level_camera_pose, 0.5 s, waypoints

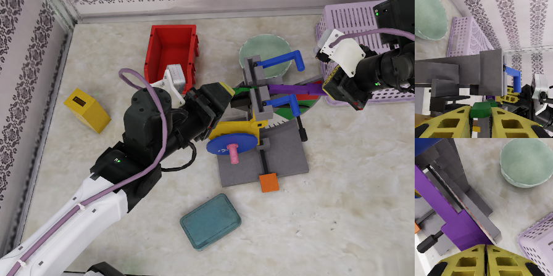R 150 646 387, -52 79 32, 53 1 85, 0. L -41 599 350, 67 31 67, 37 -93 6, 13. Camera 853, -12 91 41, 99 13 0
R538662347448579532553501585000 L490650338567531567537407506013

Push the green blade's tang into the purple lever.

R538668343451583526553505584000 L492650338569532566536407507000
